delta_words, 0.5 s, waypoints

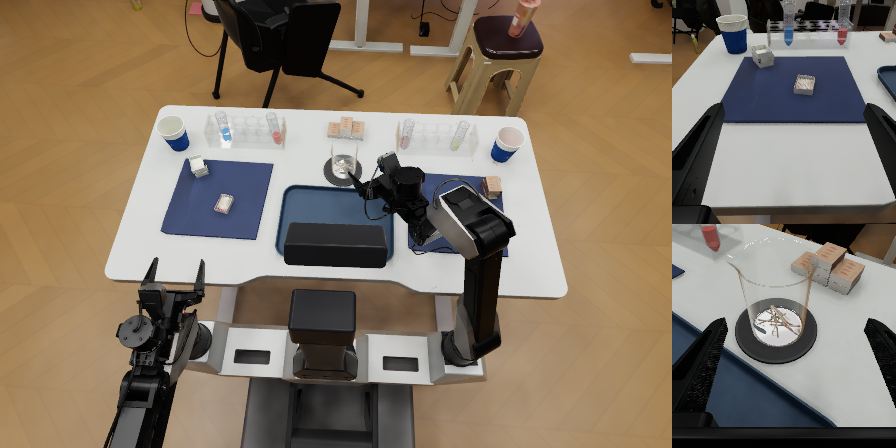R 86 801 588, -50 23 84, 86 0 51, 94. L -342 785 314, 4 -3 100, 100 3 -4, 94. Camera 909, 0 88 47, 100 -1 0

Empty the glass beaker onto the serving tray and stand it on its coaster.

R left 23 down 31 away 8 tipnear 1 ccw 2 L right 0 tipaway 0
